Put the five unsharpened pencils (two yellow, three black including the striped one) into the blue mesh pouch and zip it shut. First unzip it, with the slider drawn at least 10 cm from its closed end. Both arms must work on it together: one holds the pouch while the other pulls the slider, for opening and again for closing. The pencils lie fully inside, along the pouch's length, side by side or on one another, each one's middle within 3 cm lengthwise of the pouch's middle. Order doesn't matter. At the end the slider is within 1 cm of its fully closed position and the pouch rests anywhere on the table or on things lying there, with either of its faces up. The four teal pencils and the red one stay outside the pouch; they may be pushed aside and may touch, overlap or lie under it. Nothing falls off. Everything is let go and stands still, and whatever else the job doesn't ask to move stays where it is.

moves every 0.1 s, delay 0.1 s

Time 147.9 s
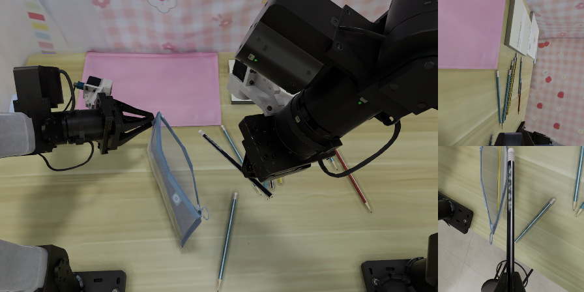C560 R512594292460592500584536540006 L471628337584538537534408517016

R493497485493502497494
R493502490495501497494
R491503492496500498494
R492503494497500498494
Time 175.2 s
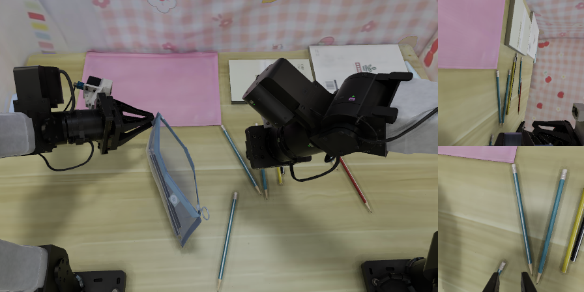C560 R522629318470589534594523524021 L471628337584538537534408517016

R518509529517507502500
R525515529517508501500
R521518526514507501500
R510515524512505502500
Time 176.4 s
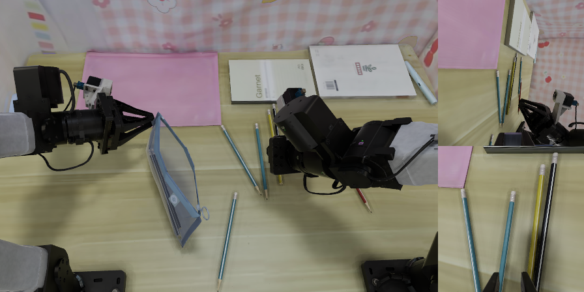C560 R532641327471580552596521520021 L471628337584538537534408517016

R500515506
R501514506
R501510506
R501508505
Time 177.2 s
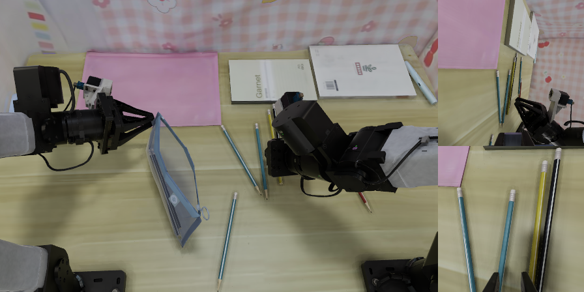C560 R531643328471580553595522520021 L471628337584538537534408517016

R502508504
R503508504
R502508504
R503508504
R503508504
R502508504
R502508503
R502508503
R502508504
R502508503
R502508504
R503508504
R502508504
R502508503
R502508504
R503508504
R502508504
R502508503
R503508503
R504512504
R506516505
R506518505
R504518505
R502515504
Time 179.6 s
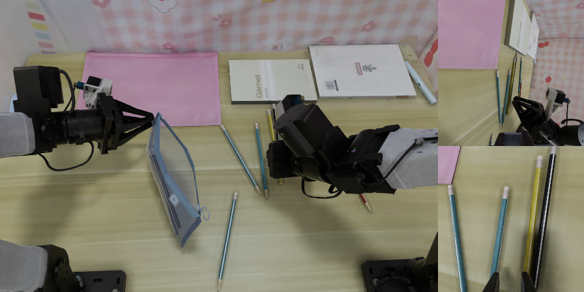C560 R533647328472580553596520520021 L471628337584538537534408517016

R501512505
R504509505
R506507505
R508507504
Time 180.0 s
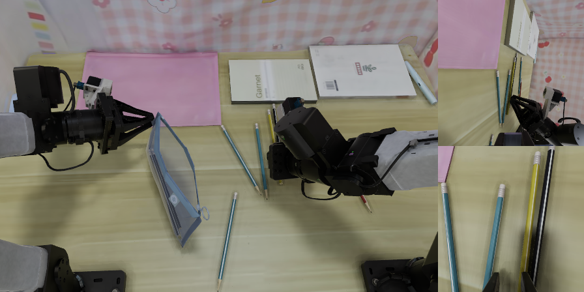C560 R534648328472580554596520519021 L471628337584538537534408517016

R508505503
R507503502
R506501503
R501500503501502495500
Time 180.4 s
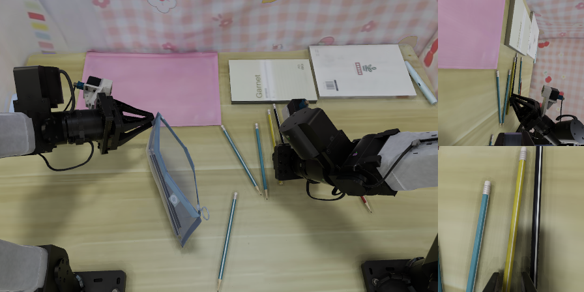C560 R537649328474581553596519519021 L471628337584538537534408517016

R497500503501507489500
R496500503502511484500
R496502504501514481500
R506505503501512484500
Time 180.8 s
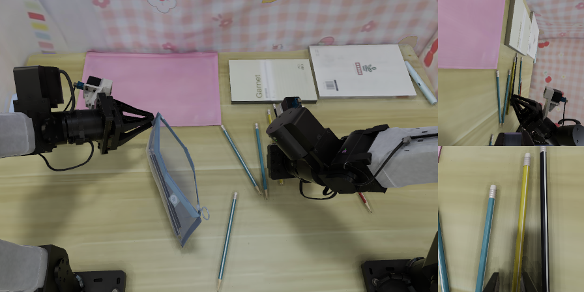C560 R533648329484581556598510514021 L471628337584538537534408517016

R512507502500509488500
R514507501500506492500
R509506502500504494500
R505505502500503496500
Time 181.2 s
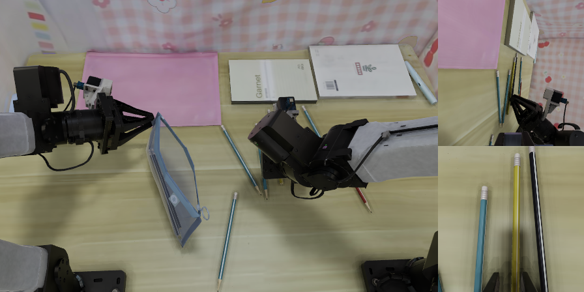C560 R535648329493582557600503508021 L471628337584538537534408517016

R504505502500502496500
R503504502500502497500
R502504503500502497500
R502504503500501497500
R502504503500501497500
R502504503500501497500
R502504503500501497500
R502504503500501497500
R502504503500501497500
R501504503500501497500
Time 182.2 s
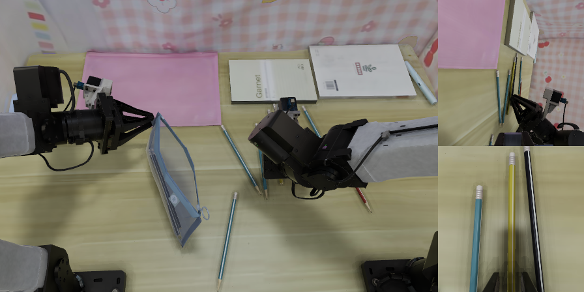C560 R536649329495582556600501507021 L471628337584538537534408517016

R500502502
hold
hold
hold
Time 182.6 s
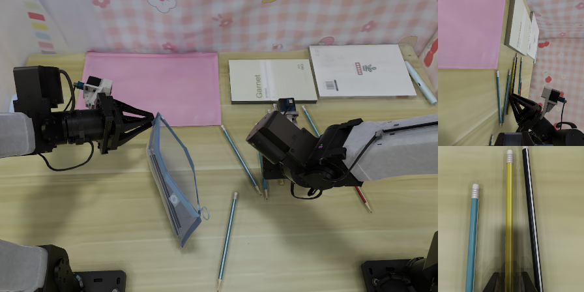C560 R536649329497583556600499507021 L471628337584538537534408517016

hold
hold
hold
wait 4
R500500500500500500478
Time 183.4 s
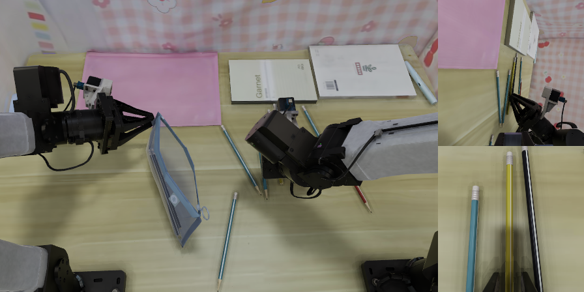C560 R536649329497582557600499506021 L471628337584538537534408517016

R500500500500500500478
R500500500500500500493
R500500500500500500495
R500500500500500500495
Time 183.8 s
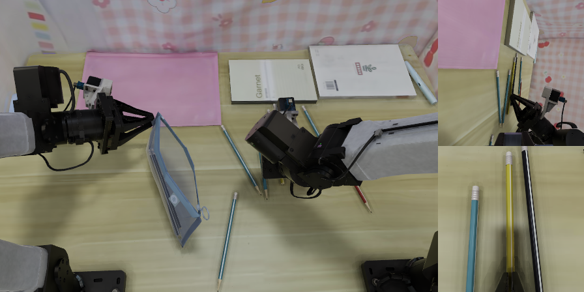C560 R536649329497582557600499506005 L471628337584538537534408517016

hold
R501477501
R503454503
R498437495497498502496
R494430485495495504496
R491442467487491504496
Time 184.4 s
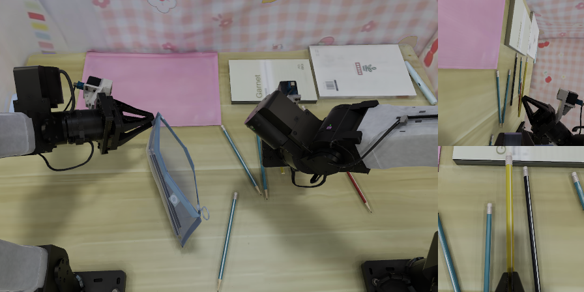C560 R533632331494581558600503507005 L471628337584538537534408517016

R488456450480487504496
R483463439475484504496
R481463435474484506496
R480460435474484507496
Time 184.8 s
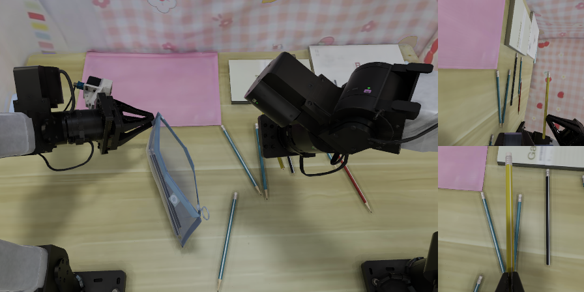C560 R525617319482589543598510519005 L471628337584538537534408517016

R480459434473484508496
R480457434473484508496
R480458434473484507496
R479465437473484506496
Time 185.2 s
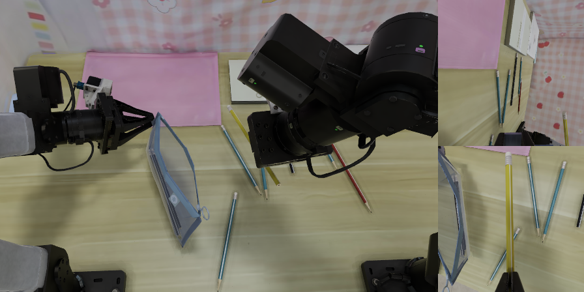C560 R516600302467592521592526530005 L471628337584538537534408517016

R479473440473483505496
R483489456478488502496
R487499470484492501496
R490505480489495500496
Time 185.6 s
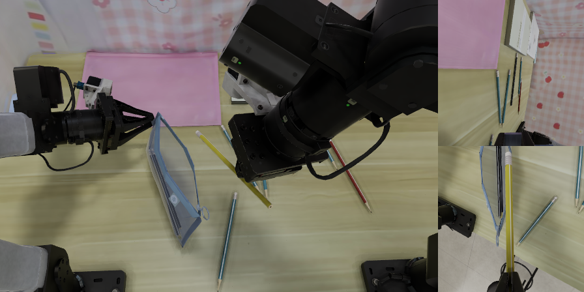C560 R509594291463593500587535535005 L471628337584538537534408517016

R490505486493496500496
R489502488494497502496
R489500490495497502496
R488499491496498503496
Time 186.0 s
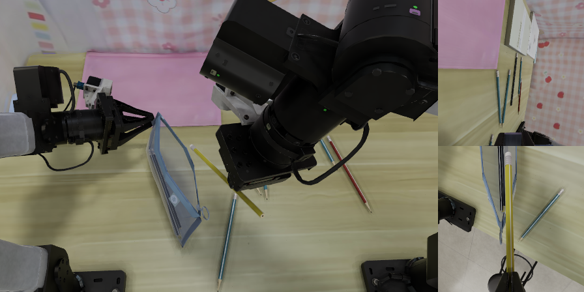C560 R508596289465594496587534535005 L471628337584538537534408517016

R487499492496498503496
R489499492496498503496
R491498493497498503496
R493497493497498504496
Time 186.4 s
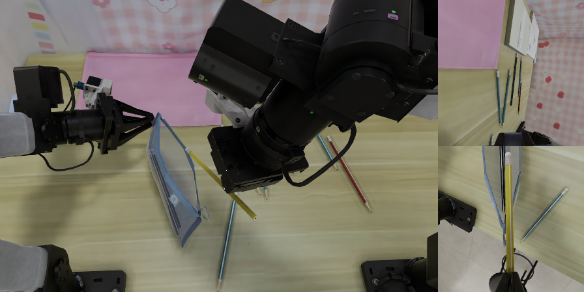C560 R506597289466594496588534534005 L471628337584538537534408517016

R494496493497497504496
R494496493497498504496
R495496493497498503496
R495496493497498503496
R495496493497497503496
R495496493497497503496
R495497493497497503496
R495497493497498503496
R495497493497498503496
R495497493497498503496
R496498493497497503496
R496497493497497503496
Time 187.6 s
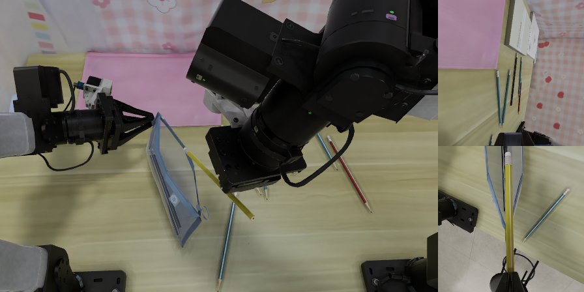C560 R505597289465594496587534534004 L471628337584538538534408517016

R496498494497498503496
R497498495498498502496
R497498495498498502496
R497498495498498502496
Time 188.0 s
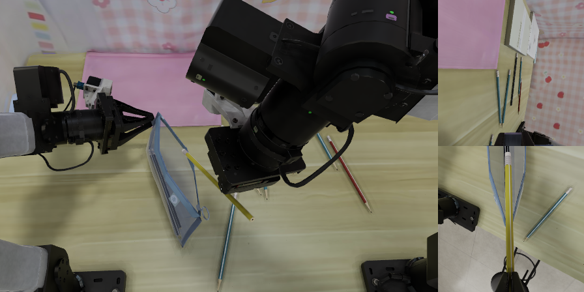C560 R505597288464593495587535534004 L471628337584538538534408517016

R497498495498498502496
R497498495498498502496
R497498495498498502496
R497498496498498502496
R498499498
hold
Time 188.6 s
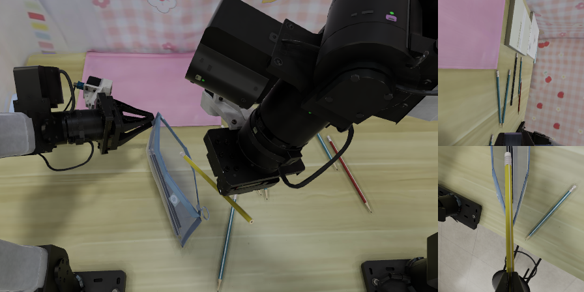C560 R504597287463593492586537535004 L471628337584538538534408517016

hold
hold
hold
R493511507499499499496
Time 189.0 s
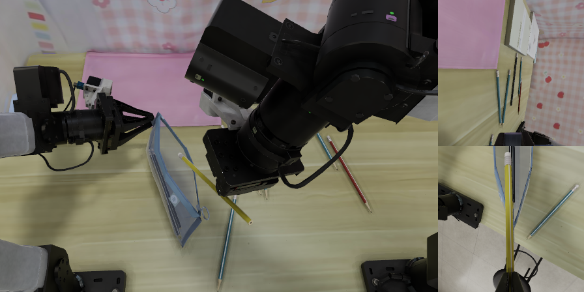C560 R504596287463592492586538535004 L471628337584538538534408517016

R486522514498499499496
R480532519497498498496
R478536524496498498496
R478534523496498499496
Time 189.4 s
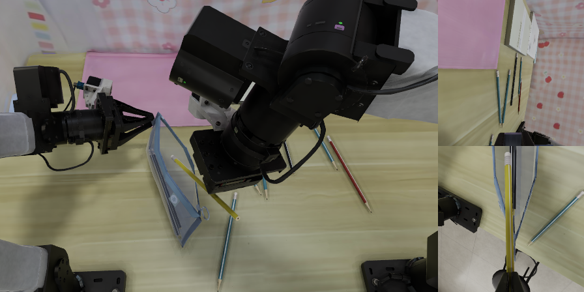C560 R499604291465593489586536535004 L471628337584538538534408517016

R478530522497498500496
R477524521
R478519521501499503496
R484512516501500503496
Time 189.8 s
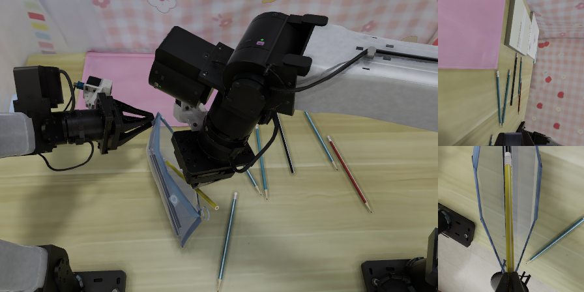C560 R493615298467593486586536535004 L471628337584538538534408517016

R487510514
R489509512501501502496
R489510512
R492510511501501501496
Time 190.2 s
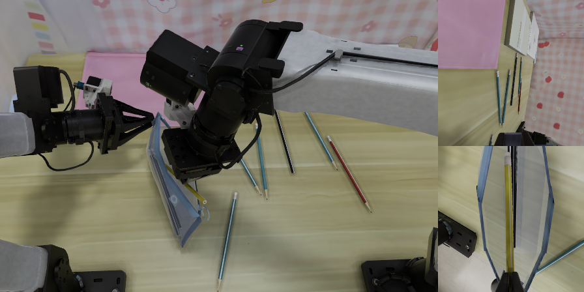C560 R489618300465593486586537536004 L471628337584538538534408517016

R494507510
R495506509502501501496
R496507508504502502496
R496509507505503502496
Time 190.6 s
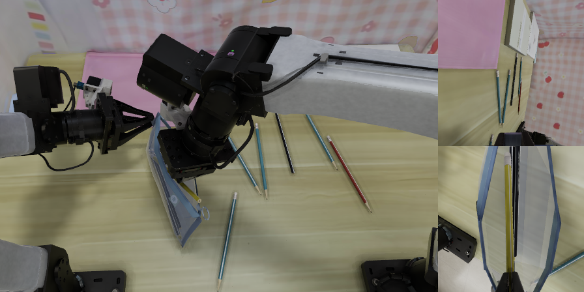C560 R487620301464592487585538536004 L471628337584538538534408517016

R497512506505503501496
R497509506505504501496
R498505505504503501496
R500503503503503500496
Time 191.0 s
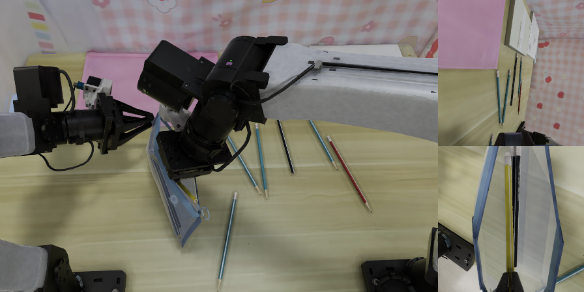C560 R486623303462592490585539536004 L471628337584538538534408517016

R501501502502502500514
R502501501502502499512
R503501500501502499509
R504501500
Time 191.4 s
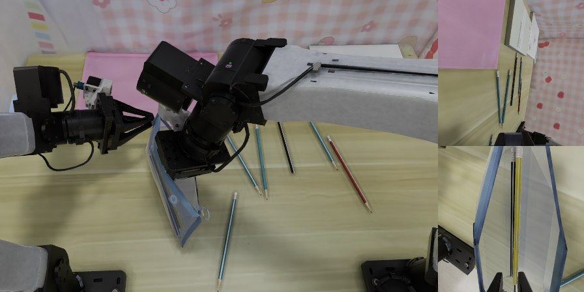C560 R485623303461592492585539536015 L471628337584538538534408517016

R504502500
R504501500
R504502500
R504502500
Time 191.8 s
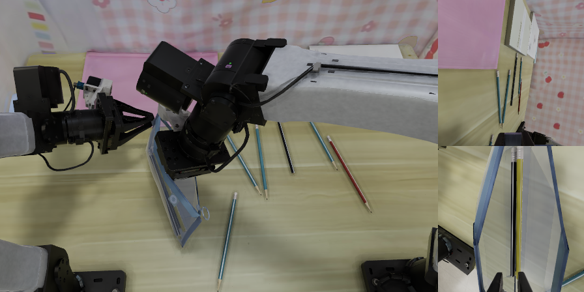C560 R485623304461592492585539536015 L471628337584538538534408517016

R504501500
R504502500
R504502500
R504502500
R504502500
R504502500
R504501500
R503500500
R502498500
R502498500
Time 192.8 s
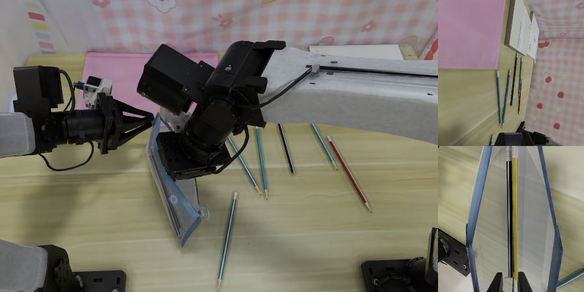C560 R486624304462592492586538535015 L471628337584538538534408517016

R502498500
R502498500
R501498500
R501497500
R501497500
R501497500
R501497500
R501497500
R501497500
R501497499
R501497499
R501497499
R501497500
R507481503
R512466506
R521460511503501500500
R527458517505501501500
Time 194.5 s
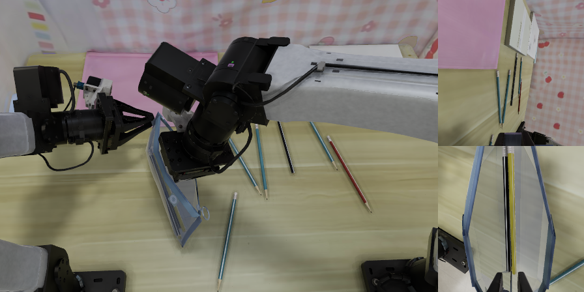C560 R488619303463593493586537535015 L471628337584538538534408517016

R537478522509504498500
R541496524512506495500
R542512522513506492500
R539518525514507493505
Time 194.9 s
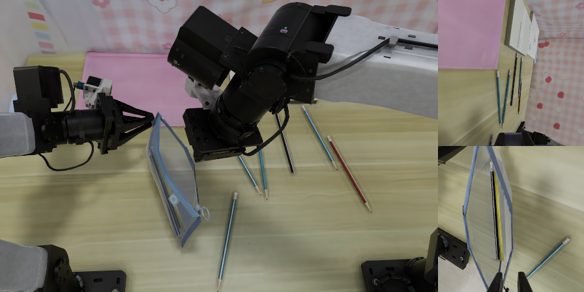C560 R500614308466594503589531533015 L471628337584538538534408517016

R536516530516507495505
R536514532517508496500
R522505527514506498500
R521505527514505498500
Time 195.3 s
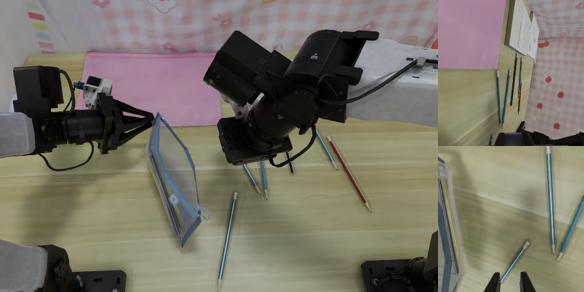C560 R513621313474595516593521530019 L471628337584538538534408517016

R524508528515506498500
R535513529516507496500
R526507524513506497500
R523505526514506498500
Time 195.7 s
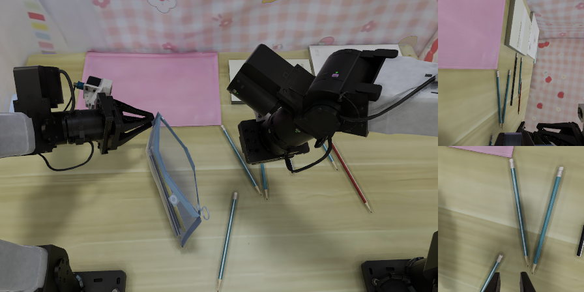C560 R522625318479594528596514526019 L471628337584538538534408517016

R525506528515506498500
R535512529516507496500
R525506525513506497500
R522507525515506497506
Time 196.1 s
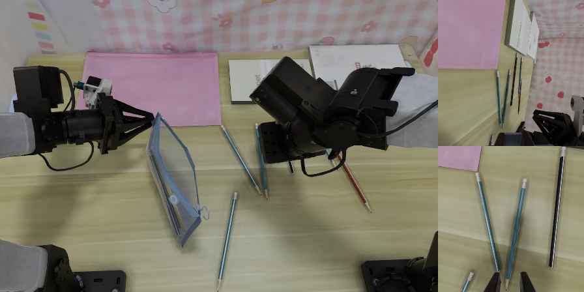C560 R530629323484591538597508522019 L471628337584538538534408517016

R523509527517507496506
R528513526517508495500
R523515524513506497500
R513514522510504499500
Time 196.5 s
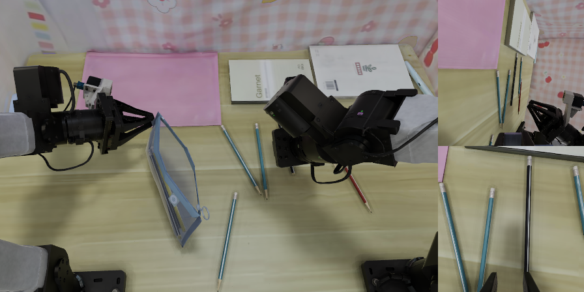C560 R539636327492586550599500516025 L471628337584538538534408517016

R508513519508502501500
R503508515506501501500
R501510512504500500500
R500511510503500499500
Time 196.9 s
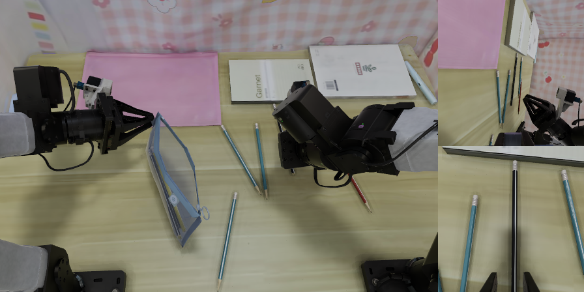C560 R541639330490583555599501515025 L471628337584538538534408517016

R502514508
R503515506
R503514506
R503513507
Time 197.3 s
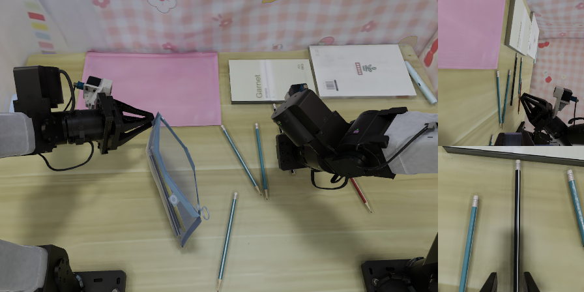C560 R540642330490583555599502516025 L471628337584538538534408517016

R503514506
R504513506
R504510506
R504507506
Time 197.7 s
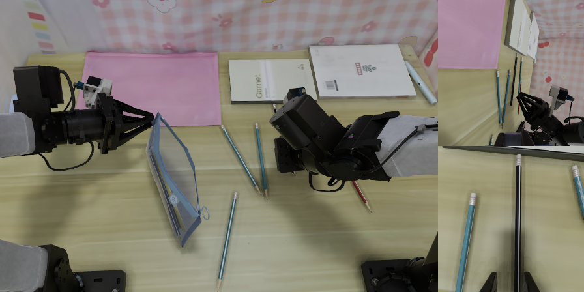C560 R540645331490583555599502516025 L471628337584538538534408517016

R504505506
R504505505
R504505504
R503503503
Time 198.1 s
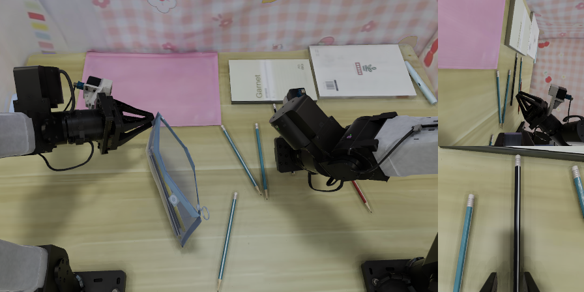C560 R540645331490582556599501515025 L471628337584538538534408517016

R503503503
R503504503
R503503503
R503504503
R503503503
R503503503
R503503503
R503503502
R504503503
R503503502
R502502502
R502502502
R502503502
R502502502
R502502502
R502502502
R502502501
R502502501
R502502501
R501502501
R502505502
R504507503500501500500
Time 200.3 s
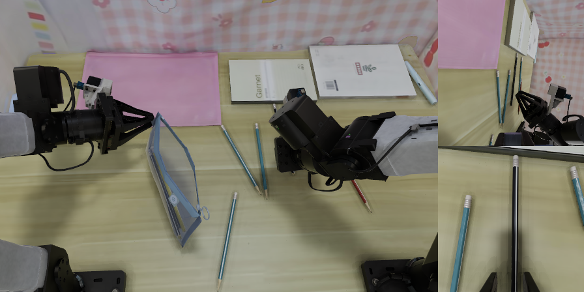C560 R541646332491582556599500515025 L471628337584538538534408517016

R504510503
R503511502
R500511501
R499510501
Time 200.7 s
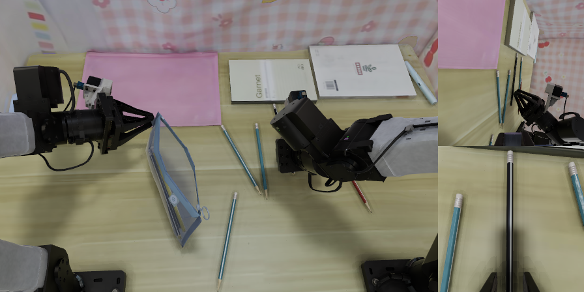C560 R542648332492582556599500514025 L471628337584538538534408517016

R499507501
R499504501
R500502501500500500475
R500502500500500500475
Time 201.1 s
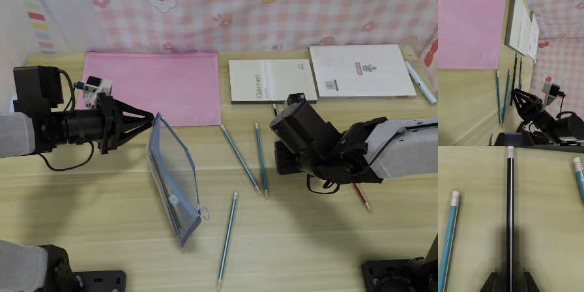C560 R542650333492582556599500514009 L471628337584538538534408517016

R501502500500500499491
R501502500500500499494
R501502500499500499494
R501502500499500499494
R502481497
R504459494
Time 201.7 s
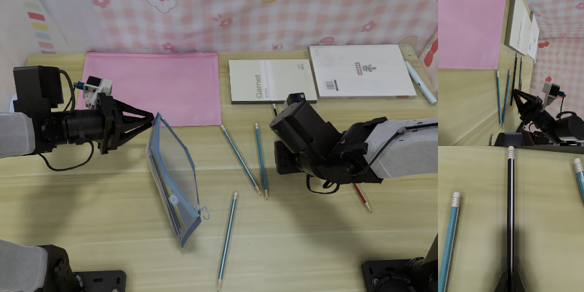C560 R542650332492582556599500514006 L471628337584538538534408517016

R500442487498499501494
R493433482497498503494
R486443469490495503494
R483456456483492502494
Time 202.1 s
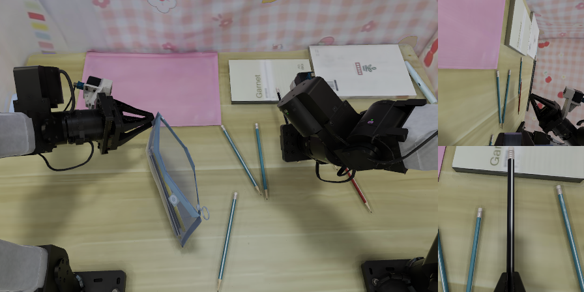C560 R539629331487581557599504516006 L471628337584538538534408517016

R479464447478490502494
R478464442476490504494
R476462441476490505494
R476461440476490505494
